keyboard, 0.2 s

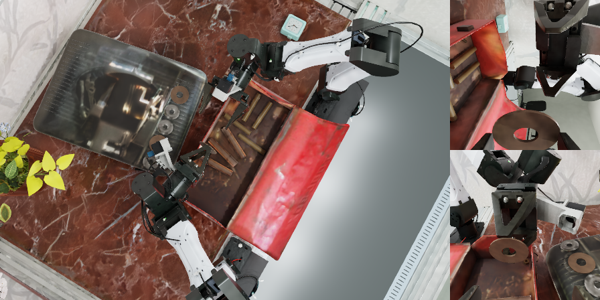R -28 1086 206, -52 14 -84, -85 5 53, 74. L -52 1105 120, 63 15 76, 9 -99 12, 51. Camera 1292, 0 99 11, 100 0 0

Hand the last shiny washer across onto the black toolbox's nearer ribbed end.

R> d2 r3 s6 k2 j1 x1 L> d2 r6 w7 i1 q2 l3 x11
